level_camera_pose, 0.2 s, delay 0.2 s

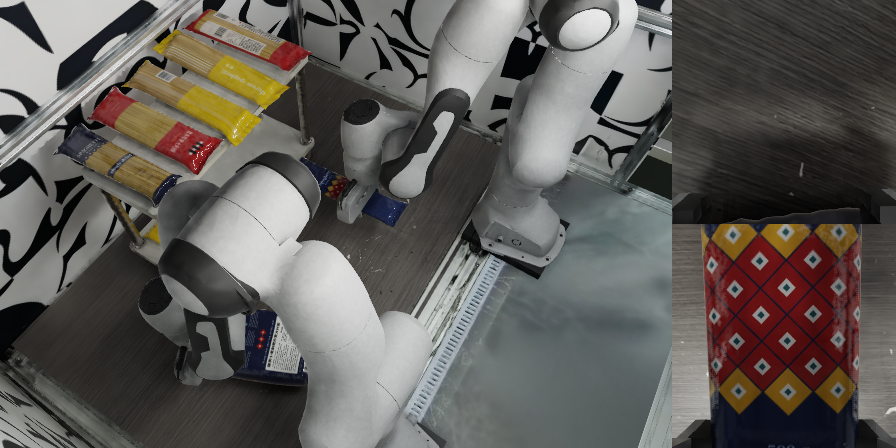R 51 1054 730, 6 100 -4, 52 0 86, 59. L -293 1143 425, 11 99 7, 13 -8 99, 77. Camera 1177, -2 84 54, 100 2 0
R513764433506600496552500586059 L427786356511599507513492599077

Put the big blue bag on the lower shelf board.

R512764432507600496552500585018 L434783354510599507515491598078
